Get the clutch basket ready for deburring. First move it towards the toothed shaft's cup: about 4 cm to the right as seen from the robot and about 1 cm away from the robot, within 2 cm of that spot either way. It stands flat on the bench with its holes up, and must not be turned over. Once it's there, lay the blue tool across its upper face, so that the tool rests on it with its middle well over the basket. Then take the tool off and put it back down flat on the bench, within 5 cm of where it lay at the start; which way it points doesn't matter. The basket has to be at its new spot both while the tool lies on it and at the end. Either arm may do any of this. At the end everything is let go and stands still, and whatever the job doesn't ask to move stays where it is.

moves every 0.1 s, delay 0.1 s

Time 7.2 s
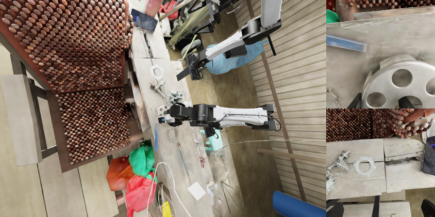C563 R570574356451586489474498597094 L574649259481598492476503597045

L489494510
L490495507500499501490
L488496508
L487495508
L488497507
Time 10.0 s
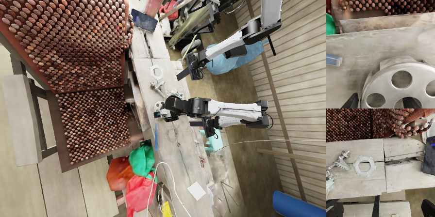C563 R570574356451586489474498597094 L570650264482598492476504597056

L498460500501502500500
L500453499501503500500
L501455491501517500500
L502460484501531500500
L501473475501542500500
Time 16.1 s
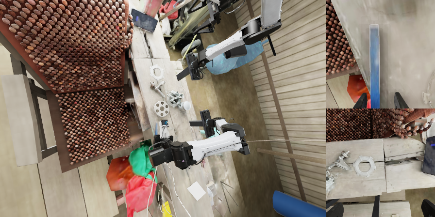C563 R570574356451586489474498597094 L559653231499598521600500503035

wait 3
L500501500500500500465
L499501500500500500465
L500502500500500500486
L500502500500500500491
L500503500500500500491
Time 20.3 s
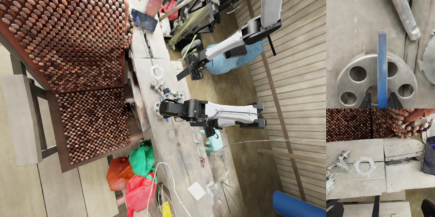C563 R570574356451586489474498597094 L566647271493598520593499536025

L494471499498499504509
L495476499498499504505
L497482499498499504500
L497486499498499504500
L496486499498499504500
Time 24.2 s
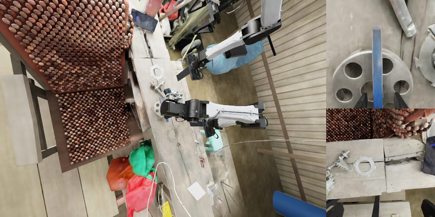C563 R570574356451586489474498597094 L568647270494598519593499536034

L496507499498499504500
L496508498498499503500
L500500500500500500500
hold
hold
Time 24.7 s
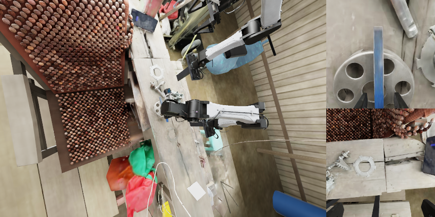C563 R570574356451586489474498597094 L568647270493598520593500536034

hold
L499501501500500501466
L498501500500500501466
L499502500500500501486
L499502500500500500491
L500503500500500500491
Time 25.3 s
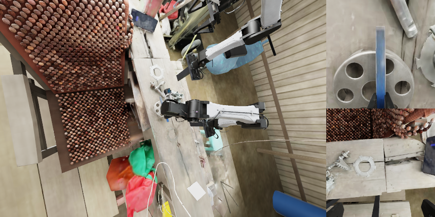C563 R570574356451586489474498597094 L568647270493598520593500536010

L500503500500500500491
L499491497
L499480493
L495475475
L492475457
L491483439500500502491
L493491433499501502491
L495499438499503501491
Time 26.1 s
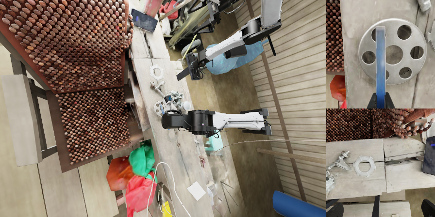C563 R570574356451586489474498597094 L564639253490598519591502540010

L494503444500505501491
L494511454500505501491
L494517460500505501491
L496525475500505501491
L495531485500505502491
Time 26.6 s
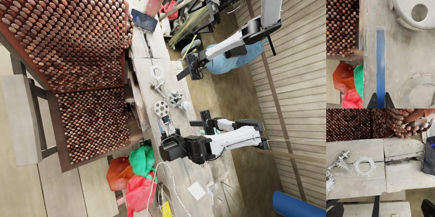C563 R570574356451586489474498597094 L563644233492598518592500540010

L495530493500504503491
L497530497500503502491
L497524499
L496519499
L497512499
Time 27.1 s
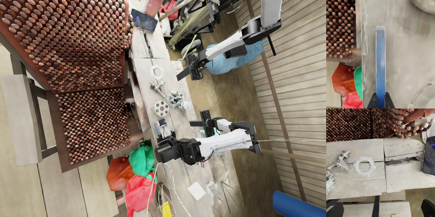C563 R570574356451586489474498597094 L561652232491598518593502537010

L499509500
L500507500
L501506500
L502506500
L502506500
L502506501
L502506501
L502506500
L502506501
L502506500
L502506500
L502506501
L502506501
L502506500
L502506501
L502506501
L502506500
L502506501
L502506501
L502506500
L502506500
L502506501
L502506501
L502506500
L502506501501500500517
L502506501501500500517
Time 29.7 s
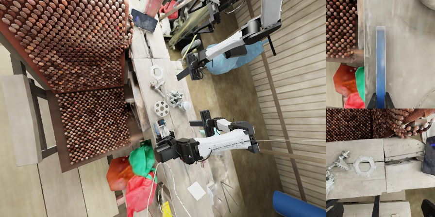C563 R570574356451586489474498597094 L561653231490598518593503537012

L502506501501500500514
L503506501
L503506501
L502504500
L503495499
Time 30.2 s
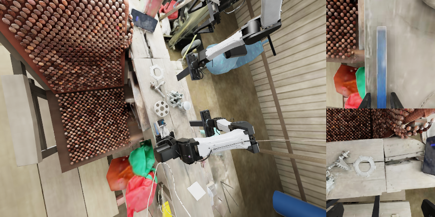C563 R570574356451586489474498597094 L560653231489598518593503537026

L504485497
L504471494501500499509
L504457492500500500509
L503453492500501501515
L506455494500501501511
L507462496500501501506
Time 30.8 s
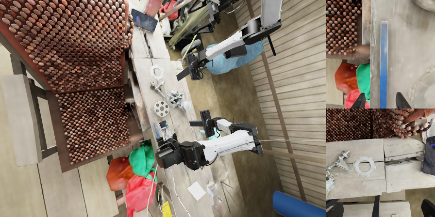C563 R570574356451586489474498597094 L561644229490598518593502537044

L507467497
L506476498
L504481498
L502484499
L500485499
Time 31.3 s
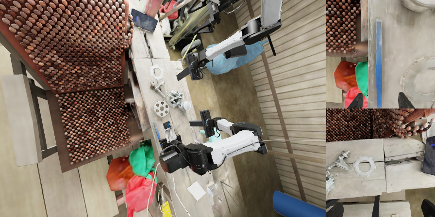C563 R570574356451586489474498597094 L563640228493598519593500537045

L499485498500501503500
L498485498500501503500
L498485498499501503500
L499487499500500503500
L500489499
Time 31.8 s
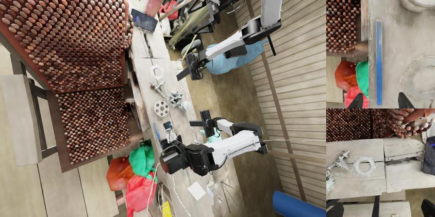C563 R570574356451586489474498597094 L562639228492598519593500537045

L500489499
L500489499
L500489499
L500489499
L499490500
L499492500
L499493500
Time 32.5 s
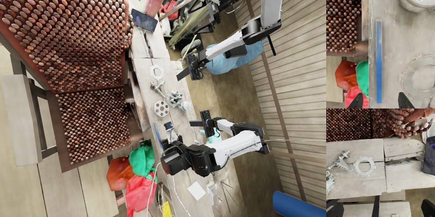C563 R570574356451586489474498597094 L563637228492598519593501537045

L499493500
L499494500
L498493500
L498493500
L498493500
L498494500
L498494500
L499494500
L499494500
L499494500
L499495500
L499495500
L499496500
L499498500
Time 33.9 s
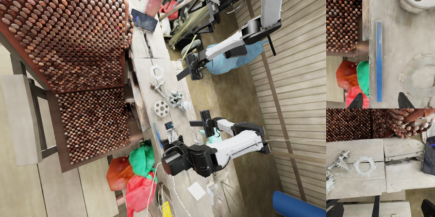C563 R570574356451586489474498597094 L562636228490598519593502537045

hold
hold
hold
hold
hold
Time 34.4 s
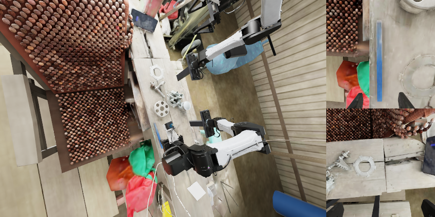C563 R570574356451586489474498597094 L562636228490598519593502537045

done
